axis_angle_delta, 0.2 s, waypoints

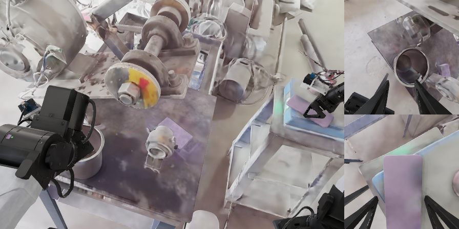R 416 -534 18, 30 17 -94, 59 -80 5, 94. L 202 299 183, 56 15 -82, 50 -85 18, 54. Camera -122 153 666, 64 -16 -75, -16 -98 8

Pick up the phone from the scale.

right position: 0.8 -0.2 -0.3; rotation: -0.22 -0.32 0.92 0.3; gripper: 9.4
left position: 0.0 0.0 0.0; rotation: -0.43 -0.82 -0.38 0.1; gripper: 5.4
